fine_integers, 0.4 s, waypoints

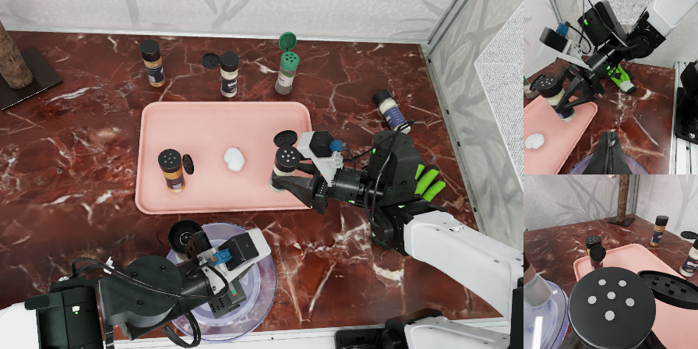R 292 -111 141, 38 88 -28, 91 -40 -1, 37. L 134 -58 208, 43 -86 -27, -90 -42 -8, 0. Camera 7 -1 711, 43 -11 -89, -6 -99 10
29197,-11140,14071,-17614,-11333,-13027,3735,13440,-5777,20784,17476,-11880,13987,0

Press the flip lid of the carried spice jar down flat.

23008,-10774,15271,-15740,-12725,-11770,0,17492,-5014,19784,15918,-14310,11256,0
